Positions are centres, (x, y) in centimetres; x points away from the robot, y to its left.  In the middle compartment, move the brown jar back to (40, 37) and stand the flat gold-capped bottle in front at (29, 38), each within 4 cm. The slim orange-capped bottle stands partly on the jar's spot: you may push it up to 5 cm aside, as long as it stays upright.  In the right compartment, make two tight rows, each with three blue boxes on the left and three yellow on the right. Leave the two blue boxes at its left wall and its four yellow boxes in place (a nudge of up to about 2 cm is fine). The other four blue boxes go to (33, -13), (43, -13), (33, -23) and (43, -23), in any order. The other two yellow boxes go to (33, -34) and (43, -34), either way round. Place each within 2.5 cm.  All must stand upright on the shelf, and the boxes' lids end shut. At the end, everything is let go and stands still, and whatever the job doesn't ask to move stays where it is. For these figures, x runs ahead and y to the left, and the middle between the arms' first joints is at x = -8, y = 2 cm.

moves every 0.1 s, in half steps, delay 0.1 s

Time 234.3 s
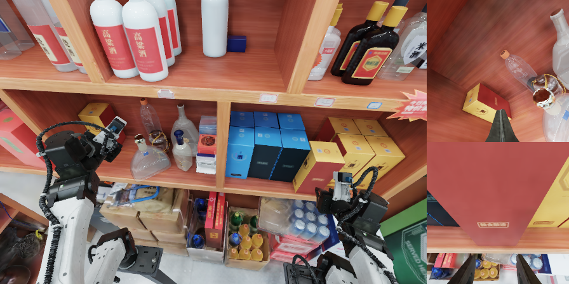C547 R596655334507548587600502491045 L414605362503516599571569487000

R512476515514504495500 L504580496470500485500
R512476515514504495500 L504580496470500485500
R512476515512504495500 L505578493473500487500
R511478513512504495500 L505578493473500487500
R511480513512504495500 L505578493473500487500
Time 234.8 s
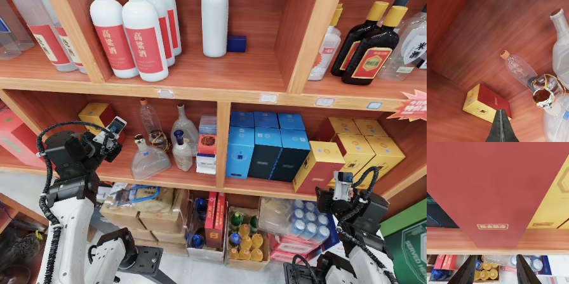C547 R596654335507547588600503491045 L414605362503516599571569487000

R511480513512504495500 L504578496473500487500
R511478513512504495500 L504578496473500487500
R509480513512504495500 L503576494473500487500
R509480513512504495500 L503576494473500487500
R511480513512504495500 L503576494473500487500
R511480513512504495500 L505576493473500487500
R511480513512504495500 L505576493473500487500
R509480513512504495500 L503572494475500486500
R509480513512504495500 L501564494477498488500
R511480513512504495500 L504562496477500488500
R511480513510504495500 L504562496477500488500
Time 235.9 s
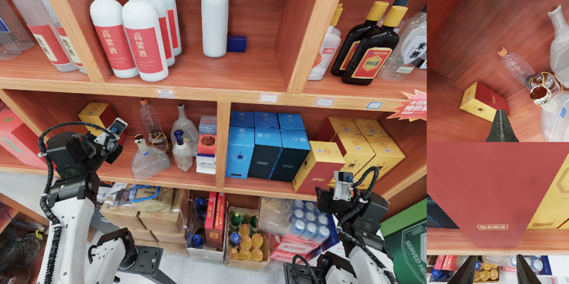C547 R596654335507547588600503491045 L414607362503519598572568485000

R509480513510504495500 L501560494477500488500
R509480513510504495500 L504560496479500488500
R511480511512504495500 L504558496479500488500
R511480513512504495500 L504558496479500488500
R511480513510504495500 L504558496479500488500
R505486530510504495500 L504558496479500488500
R500494546512504495500 L504558496479500488500
R503492556511506493500 L504552496481500490500
R516484557515510490500 L504538496485500493500
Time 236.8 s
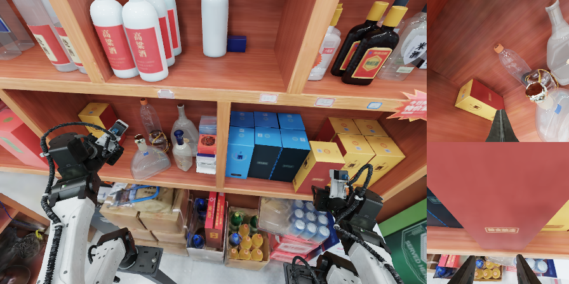C547 R593656338502549587600505495045 L414610362504523597574565482000

R527468552521514488500 L504520496492500497500
R531458551523514488500 L502510496
R533452551527512487500 L500508498
R533452553525512490500 L500506498
R534448559527510489500 L500506498
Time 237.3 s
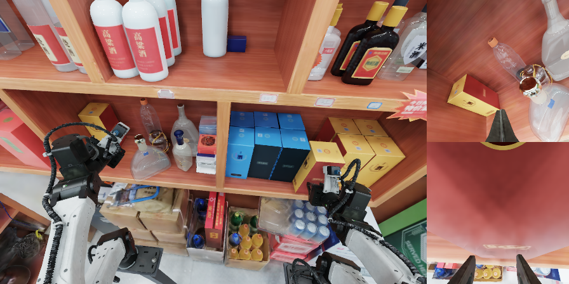C547 R593660343503550586600504494045 L414613362504527596575563479000

R534446565529510489500 L500506498
R535442571531508489500 L500506498
R535436575535508487500 L500506498
R534434577535508487500 L500506498
R532430579537508488500 L500504498
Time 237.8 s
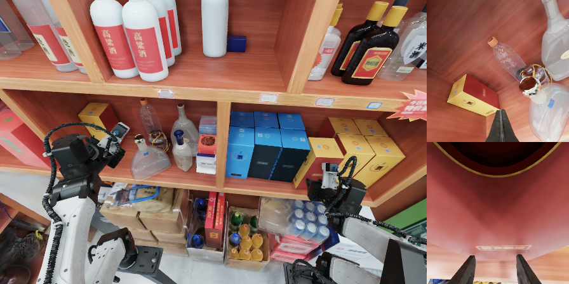C547 R596664350504549587600504494045 L414614361504527596575563479000

R528428582537508488500 L500504498
R526428584537508488500
R524428584537508486500
R524428584537510486500
R524430584537510488500
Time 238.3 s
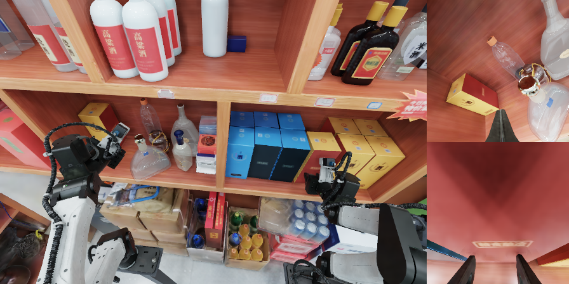C547 R597665358504546589600504494045 L414614361504528596575563479000

R526430584535510489500
R526430586535510489500
R526430584535510489500
R524434582535510491500
R524436580533510491500
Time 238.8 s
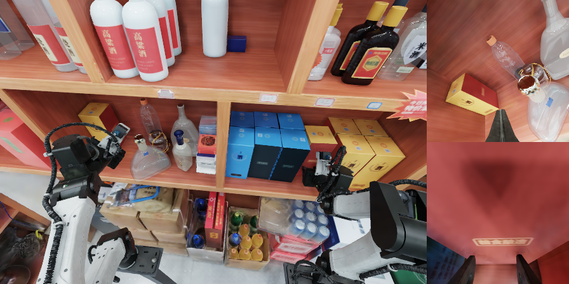C547 R598666367504543590600503494045 L414614361504528596575562479000

R523434568531510491500
R521434552529510491500
R515434509523510492500
R511432473517508492500
R508432433511508493500
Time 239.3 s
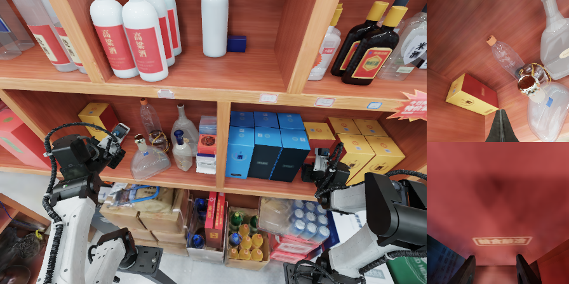C547 R598664371505540591600503494045 L414614361504528596575562479000

R502450399502508496500
R505478391490510499500
R506498393482508502500
R513496408480510504500
R520490416480512506500
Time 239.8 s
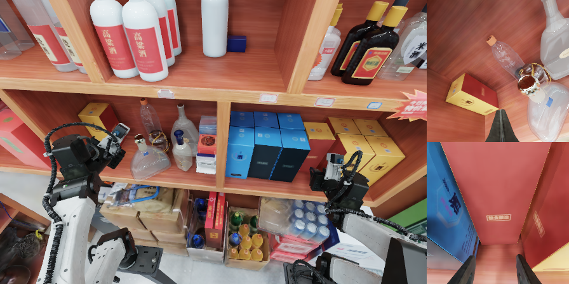C547 R598651352509537593599502490045 L414614361504528596575562479000

R540490420483514508500 L474508525501492510500
R559488422485512510500 L451516549500484520500
R578486434493506507500 L423524580501474532500
R579482448500496504500 L403518596504468544500
R580482454506488501500 L393504603509466551500
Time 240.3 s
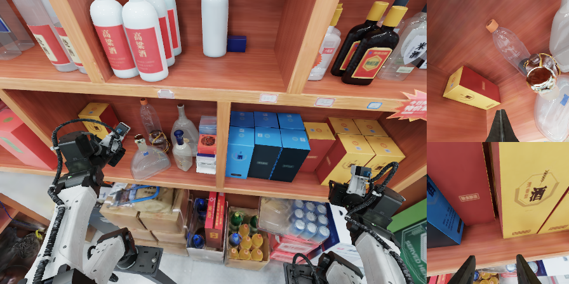C547 R610650337518544588597507477045 L407622368496535594574564479000

R584480460512482499500 L394488605511466555500
R596478456516478498500 L400468604515470555500
R610470453520476494500 L404452608517472555500
R616468449521474490500 L418446604522480544500
R614466449521474488500 L435452599521486534500
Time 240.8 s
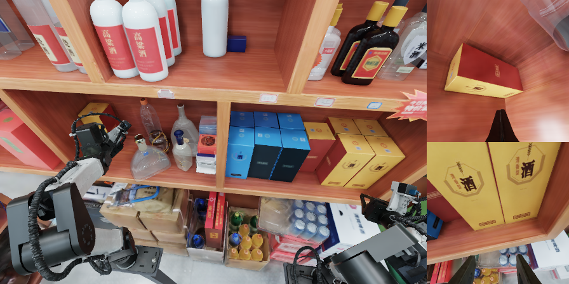C547 R636651323514542590596517477045 L388635388469540586559579485000

R600476450519476490500 L450460587523492526500
R588484453518478494500 L460462582522496520500
R545490471514484497500 L472456559520498516500
R511492487510488499500 L482448540519498514500
R486494499506490501500 L486442525519498512500
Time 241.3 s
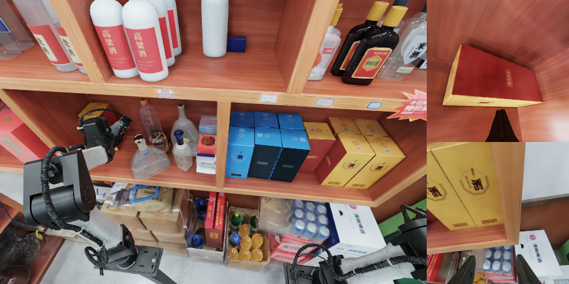C547 R655649314509535593598514485045 L382639398465537586554583487000

R490494501506494501500 L488446521517498512500
R498494500504496502500 L490450521515500511500
R502494500 L490450521515500511500
R504494500 L490452521515500511500
R506494499 L490452521515500511500
